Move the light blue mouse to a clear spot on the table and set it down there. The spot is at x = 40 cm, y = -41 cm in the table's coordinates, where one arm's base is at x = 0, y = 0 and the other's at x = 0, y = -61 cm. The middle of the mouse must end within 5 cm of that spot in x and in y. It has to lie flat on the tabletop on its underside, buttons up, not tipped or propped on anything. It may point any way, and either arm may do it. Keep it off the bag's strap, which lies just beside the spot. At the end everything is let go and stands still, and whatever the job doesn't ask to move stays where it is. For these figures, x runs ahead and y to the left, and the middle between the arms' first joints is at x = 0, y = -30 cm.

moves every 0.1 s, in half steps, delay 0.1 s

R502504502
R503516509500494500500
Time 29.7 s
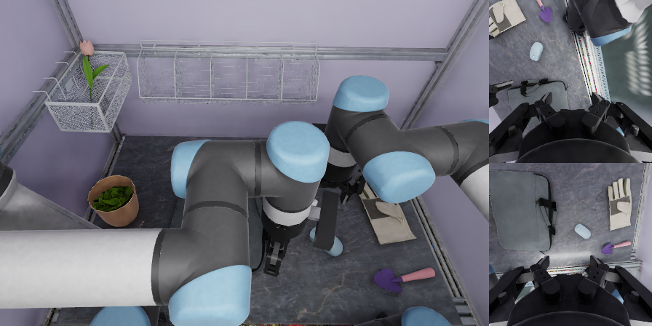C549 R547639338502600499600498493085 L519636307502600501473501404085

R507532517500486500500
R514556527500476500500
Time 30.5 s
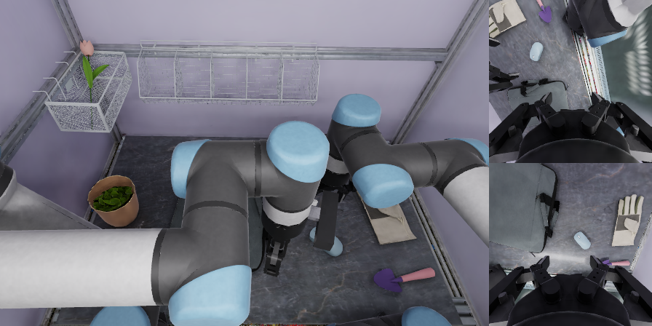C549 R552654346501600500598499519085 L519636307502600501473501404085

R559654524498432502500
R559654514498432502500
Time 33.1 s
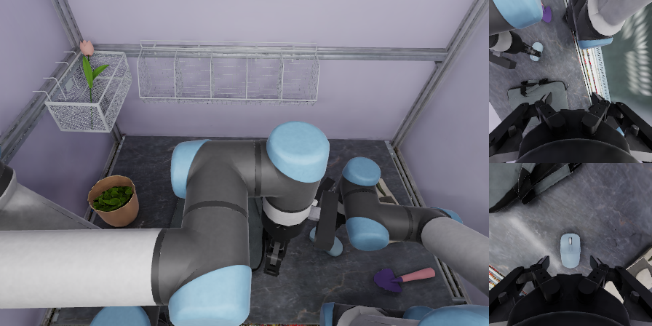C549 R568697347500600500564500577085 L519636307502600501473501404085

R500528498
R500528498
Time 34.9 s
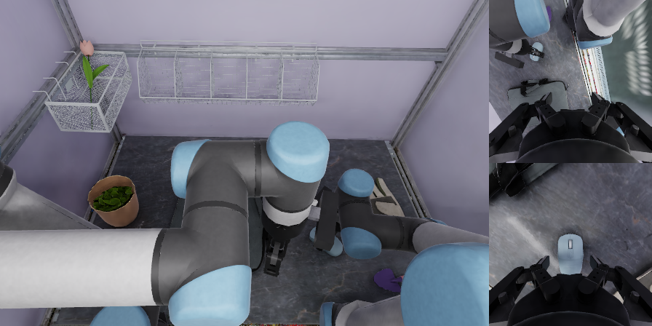C549 R568707347500600500564500577085 L519636307502600501473501404085

R500508500
R500508500
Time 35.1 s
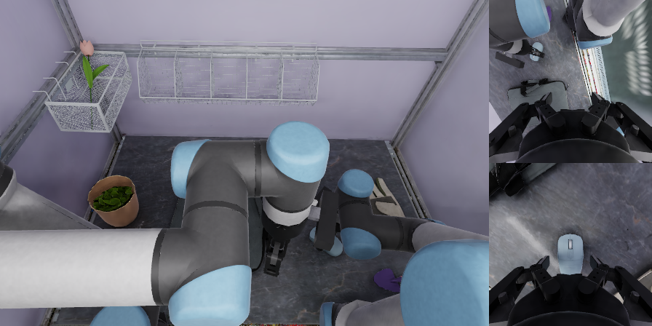C549 R568708347500600500564500577085 L519636307502600501473501404085

R500508500
R500508500
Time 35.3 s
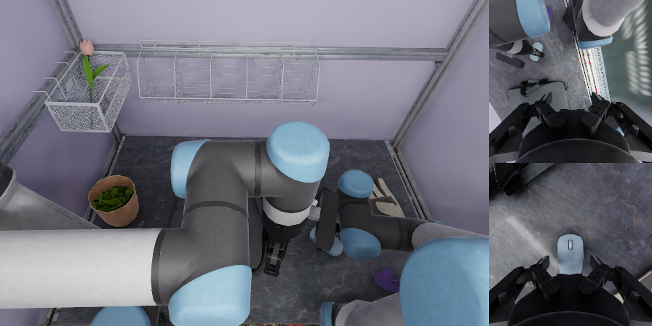C549 R568708347500600500564500577085 L519636307502600501473501404085

R500508500
R500508500
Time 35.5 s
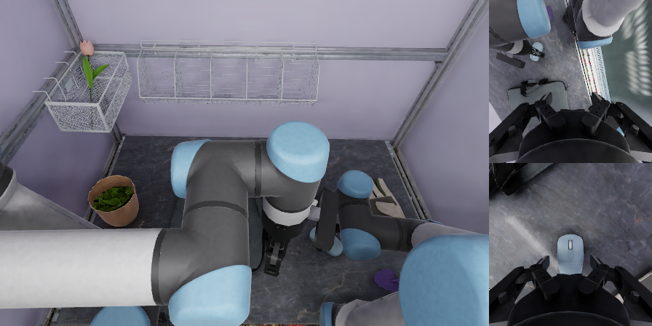C549 R568708347500600500564500577085 L519636307502600501473501404085

R500506500
hold
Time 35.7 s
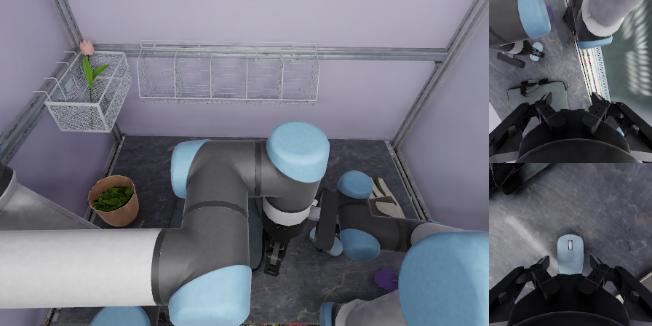C549 R568709347500600500564500577085 L519636307502600501473501404085

hold
hold
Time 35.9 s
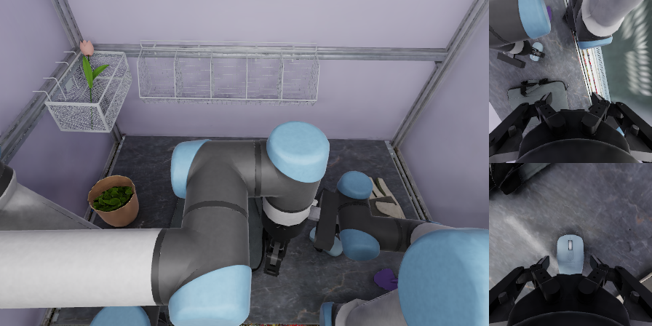C549 R568709347500600500564500577085 L519636307502600501473501404085

hold
hold
R500500500500498500460
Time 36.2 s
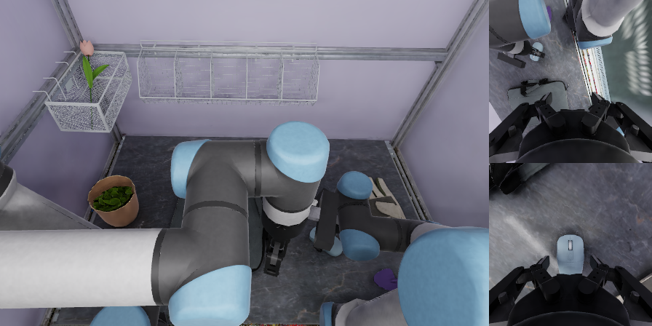C549 R568709347500600500564500577085 L519636307502600501473501404085

R500498500500498500460
R500498500500498500460
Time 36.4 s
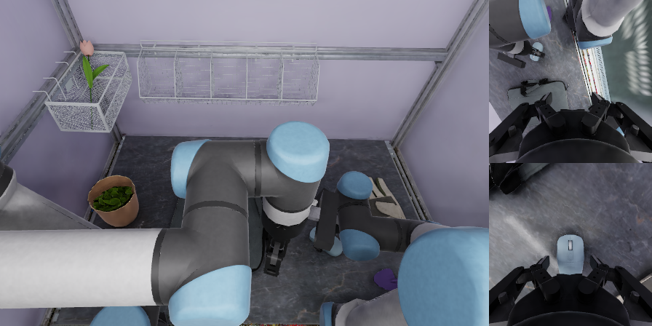C549 R568709347500600500564500577085 L519636307502600501473501404085

hold
R500498500500500500460
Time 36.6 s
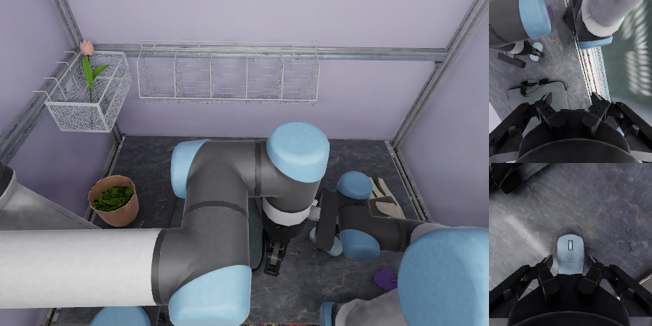C549 R568709347500600500564500577064 L519636307502600501473501404085

R500498500500500500460
R500500500500500500460
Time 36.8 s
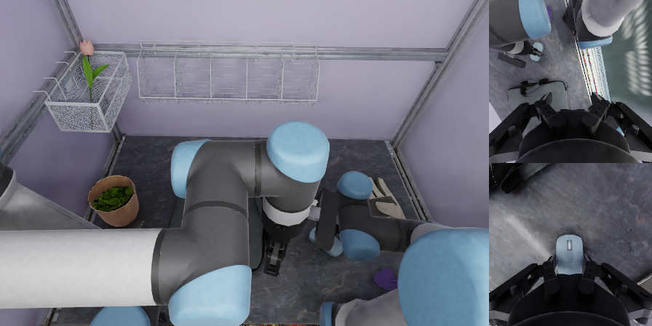C549 R568709347500600500563500577052 L519636307502600501473501404085

R500500500500500500460
R500500502500500500460
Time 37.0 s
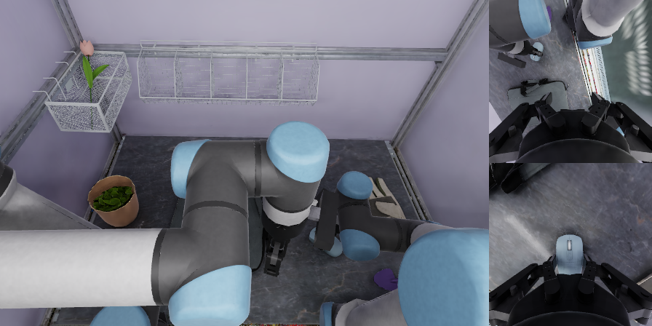C549 R568709347500600500563500577052 L519636307502600501473501404085

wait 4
R497480504
R495462507
R487434518500506500490
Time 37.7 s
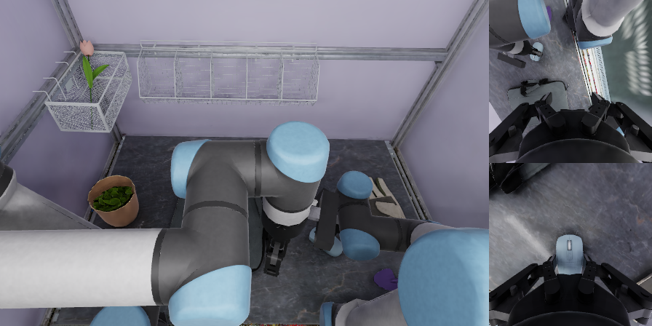C549 R568709347500600500563500577052 L519636307502600501473501404085

R477414529500512500490
R469404540502524500490
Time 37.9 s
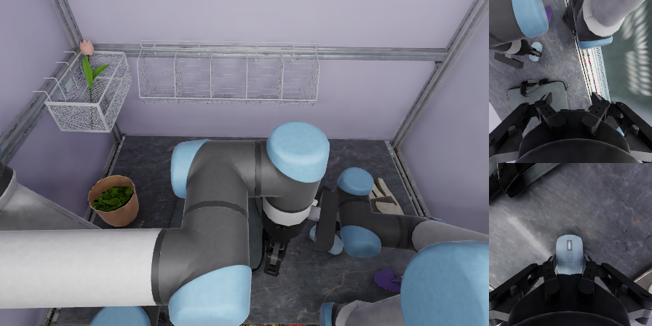C549 R568705348500600499564500577052 L519636307502600501473501404085

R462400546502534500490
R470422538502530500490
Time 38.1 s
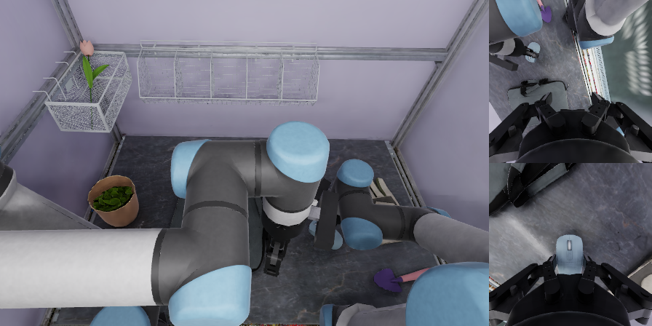C549 R566700350500600499567500574052 L519636307502600501473501404085

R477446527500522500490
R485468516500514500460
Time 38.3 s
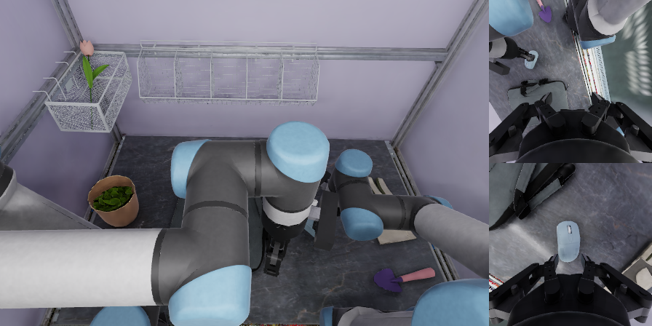C549 R564695353500600500572500569046 L519636307502600501473501404085

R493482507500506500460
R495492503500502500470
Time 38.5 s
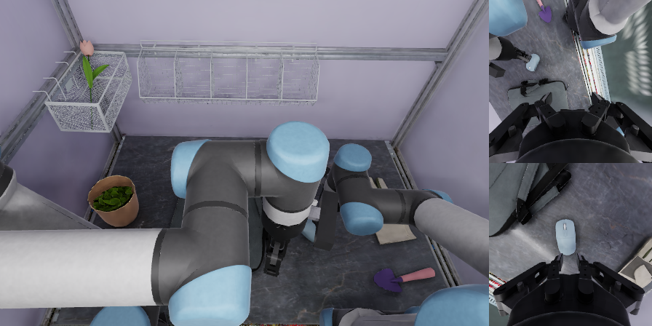C549 R563693354500600500575500567023 L519636307502600501473501404085

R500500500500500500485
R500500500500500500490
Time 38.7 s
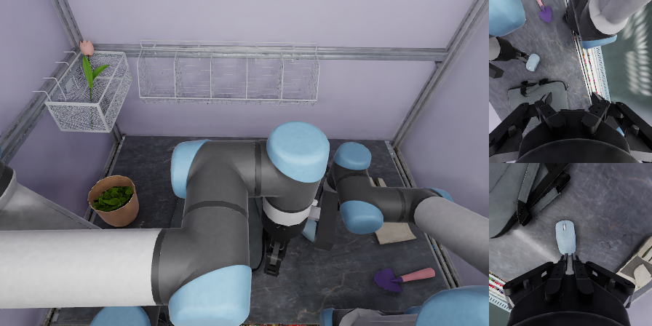C549 R563692354500600500575500566004 L519636307502600501473501404085

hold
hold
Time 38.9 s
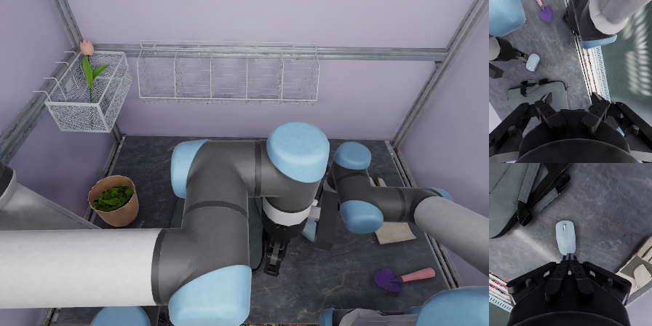C549 R563692354500600500575500566001 L519636307502600501473501404085

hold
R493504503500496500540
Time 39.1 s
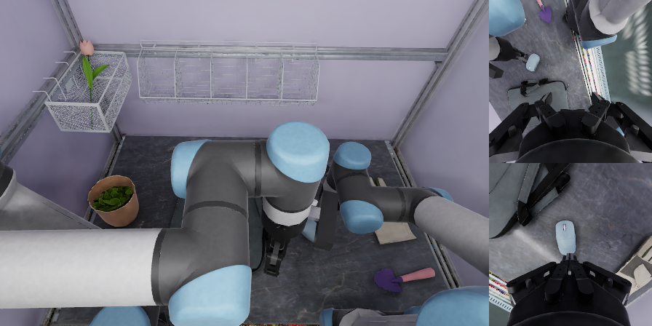C549 R563692354500600500575500566001 L519636307502600501473501404085

R487508506500494500540
R482510509500492500540
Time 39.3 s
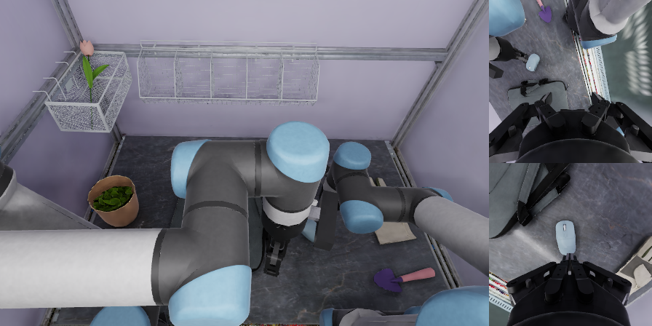C549 R563692354500600500575500566001 L519636307502600501473501404085

R480512511500492500540
R480512513500492500540
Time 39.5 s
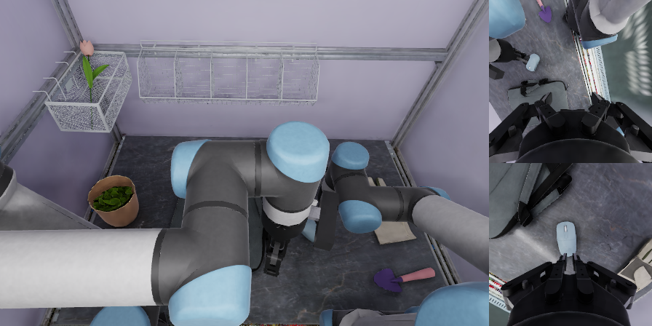C549 R562692355500600500574500567021 L519636307502600501473501404085

R480510513500492500540
R482510511500492500540
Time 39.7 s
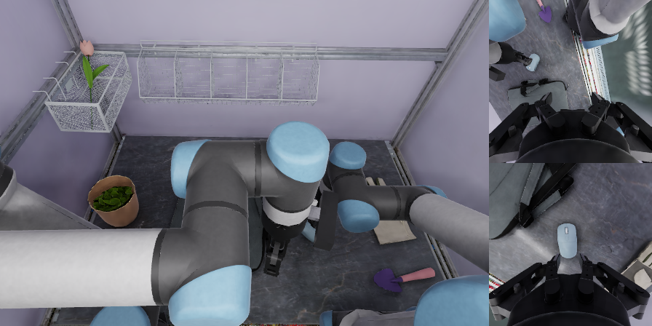C549 R561693355500600500573500568041 L519636307502600501473501404085

R484508510500492500540
R487508508500494500534
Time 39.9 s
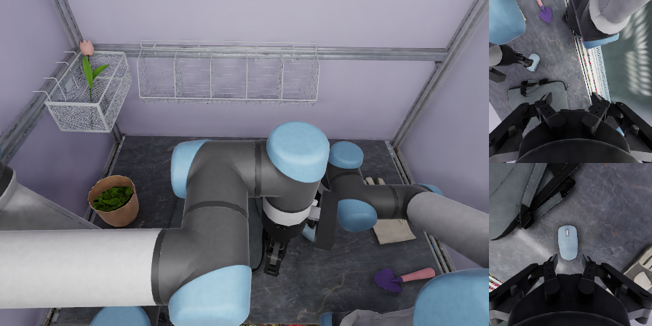C549 R559694356500600499572500570065 L519636307502600501473501404085

R487506506500494500519
R489506506500494500506
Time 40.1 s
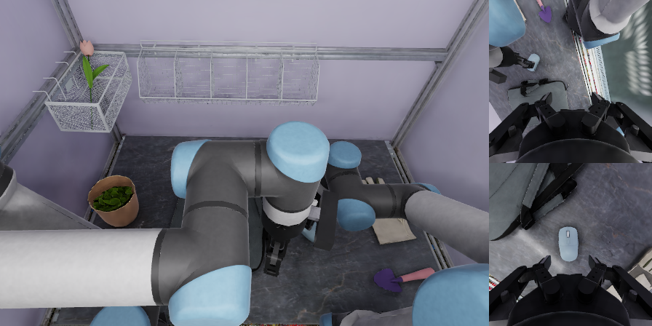C549 R559694357500600499571500570080 L519636307502600501473501404085

R489506506
R489506506500494500500
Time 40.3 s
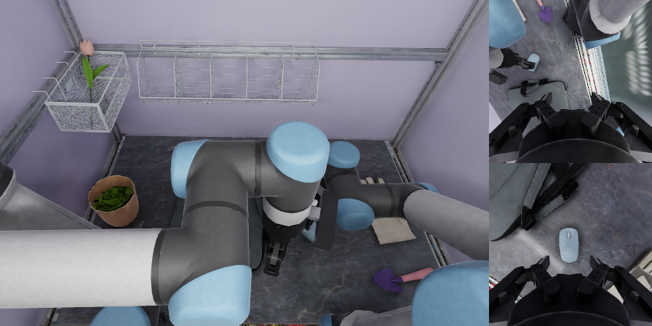C549 R558694357500600499570500571085 L519636307502600501473501404085

R489506506
R491506507
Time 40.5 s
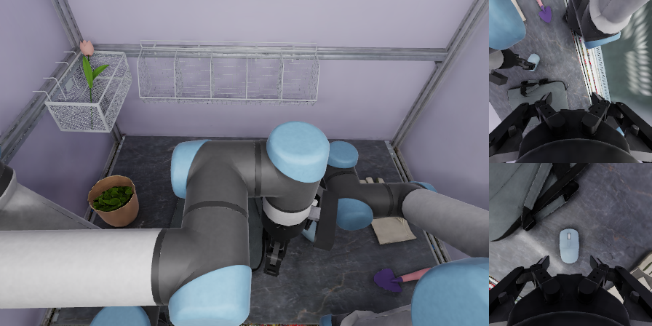C549 R557695357500600499570500572085 L519636307502600501473501404085

R491506505500496500500
R493506505
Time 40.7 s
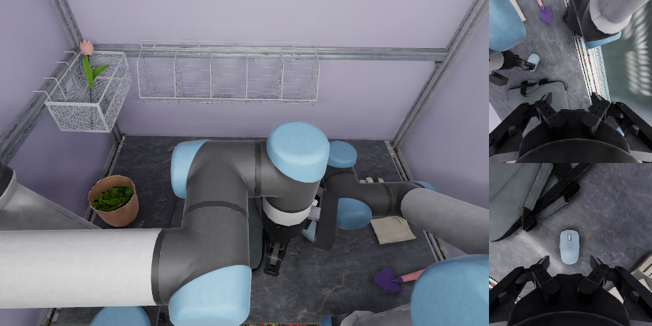C549 R557695358500600499569500572085 L519636307502600501473501404085

R493504505502496500500
R493504505
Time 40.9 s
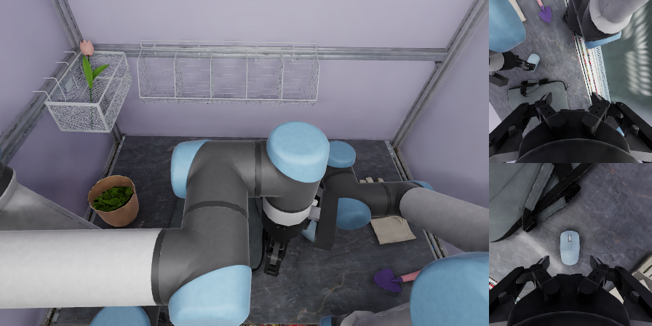C549 R556695358500600499569500573085 L519636307502600501473501404085

R493504505
R493504503500496500500
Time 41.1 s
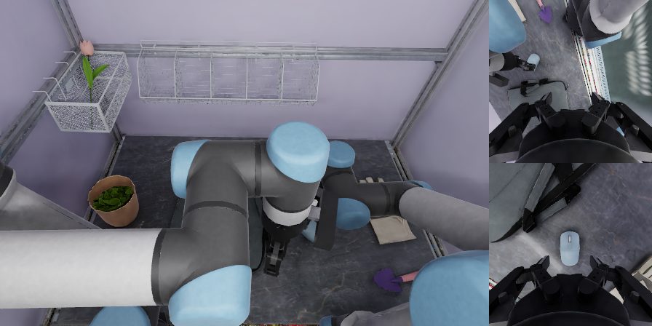C549 R556695358500600500568500573085 L519636307502600501473501404085

R493506503
R493506503
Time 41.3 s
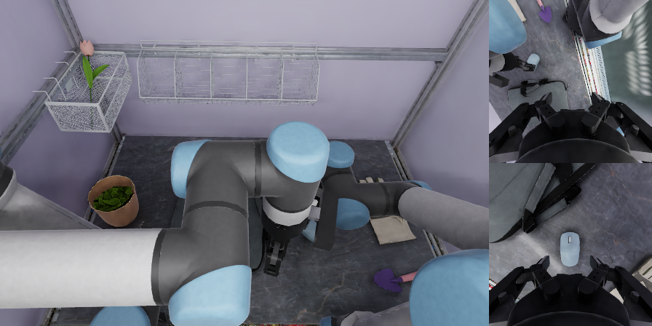C549 R555695358500600500568500574085 L519636307502600501473501404085

R493506505500496502500
R493504503
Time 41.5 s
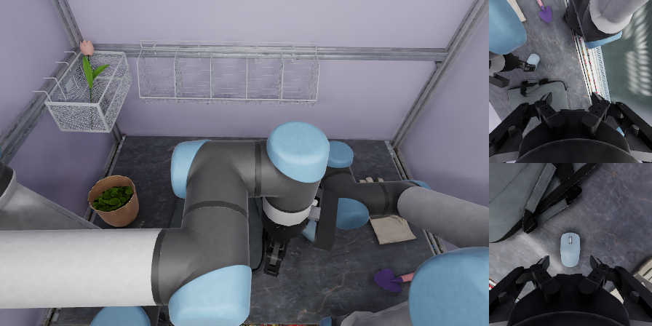C549 R555696358500600500567500574085 L519636307502600501473501404085

R493504503
R496502501
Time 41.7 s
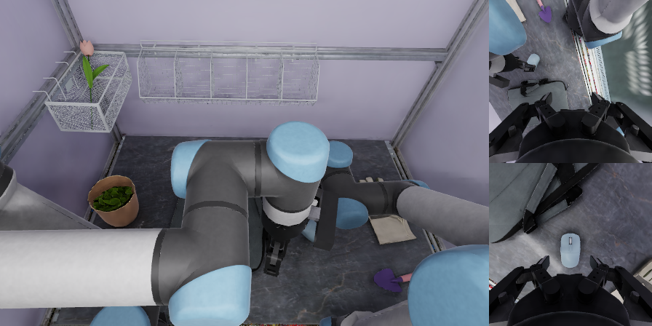C549 R555696359500600500567500574085 L519636307502600501473501404085

hold
hold
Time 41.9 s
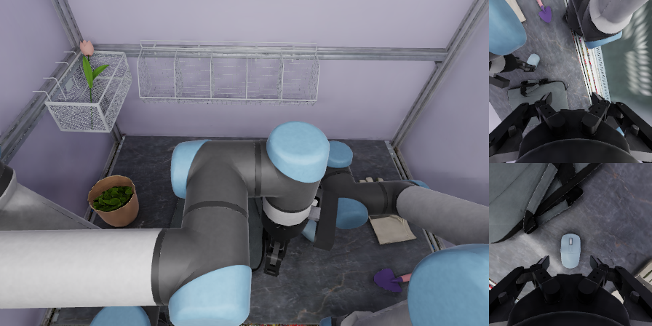C549 R554696359500600500567500575085 L519636307502600501473501404085

hold
R500512502
R500522502500502500500
R500530500
R500530498
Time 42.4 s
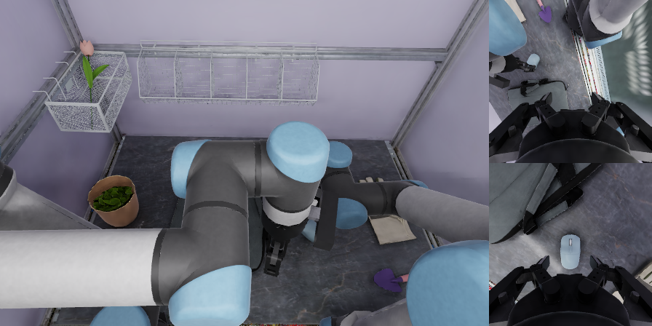C549 R554697359499600500567500575085 L519636307502600501473501404085

R501532496
R501530496498504500500
